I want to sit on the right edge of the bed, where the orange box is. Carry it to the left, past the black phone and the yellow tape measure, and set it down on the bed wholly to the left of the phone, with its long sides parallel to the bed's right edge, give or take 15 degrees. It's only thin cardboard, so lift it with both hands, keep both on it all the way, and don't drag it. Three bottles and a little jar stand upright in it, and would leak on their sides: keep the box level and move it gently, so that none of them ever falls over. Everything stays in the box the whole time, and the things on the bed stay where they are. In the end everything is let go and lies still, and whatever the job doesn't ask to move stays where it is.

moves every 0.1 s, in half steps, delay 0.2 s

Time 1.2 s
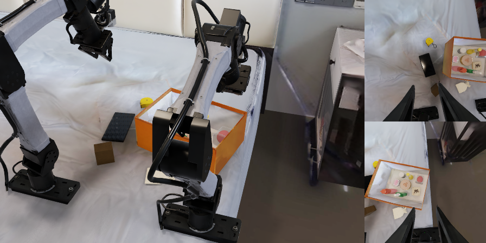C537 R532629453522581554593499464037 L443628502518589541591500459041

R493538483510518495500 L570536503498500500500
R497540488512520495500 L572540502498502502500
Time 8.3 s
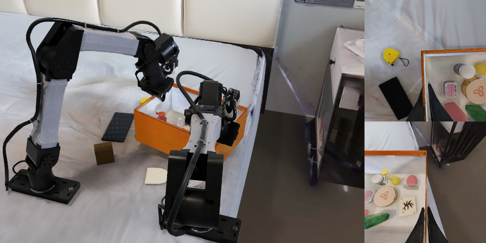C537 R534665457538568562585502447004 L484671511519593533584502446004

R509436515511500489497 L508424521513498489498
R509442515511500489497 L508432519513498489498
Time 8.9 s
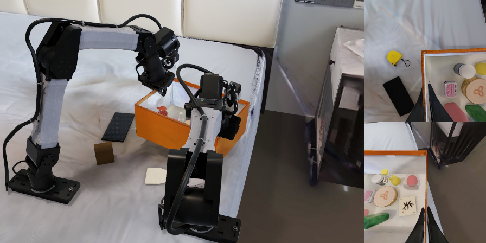C537 R534661457539568563584501446004 L485667512519592533584502446004

R509444513513500489497 L506436520513498489498
R509446515511500489497 L506436520513498489498
R509448513511500489497 L505438518513498489498
R507452513509500489497 L507444513511498489498
R507456512507498489497 L505454510509498489498
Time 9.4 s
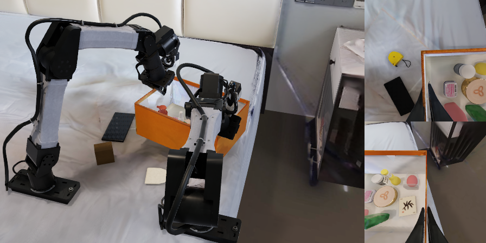C537 R534660457539567563584502446004 L485665513519592534584502446004

R507456510507498491497 L505456508509498491498
R507456510507498491497 L505458508507498491498
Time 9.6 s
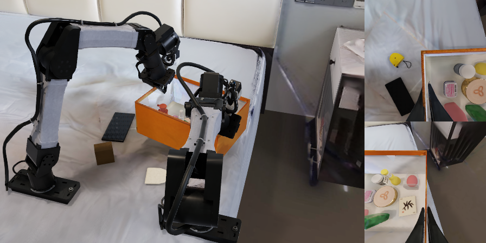C537 R534659458539566564584502446004 L486664513520592535584503446004

R505458510507498491497 L505458508507498491498
R505458510507498489497 L503460508507498491498
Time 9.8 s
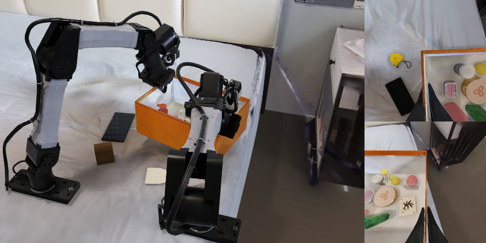C537 R534659458539566564584502446004 L486664513520592535584503446004

R505460510507498489497 L502462506507498491498
R505462510505498490497 L502462506507498491498
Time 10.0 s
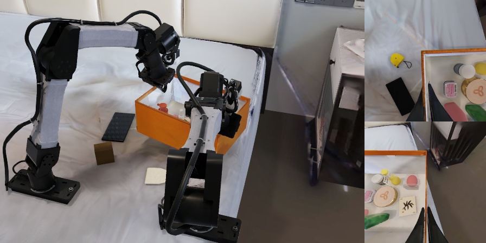C537 R534659458539566564584502446004 L486664513520592535584503446004

R507462508505498492497 L502462506507498491498
R507460508507500491497 L502462506507498491498
R505460510507498489497 L502462506507498491498
R505462510505498490497 L502464506507498491498
R507462508505498492497 L504470506505498492498
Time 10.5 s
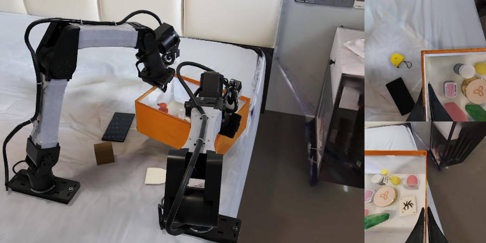C537 R534659458539566564584502446004 L486663513520591535584503446004

R506466506503500492497 L504480506504498494498
R504470506503500492497 L506484504504498494498
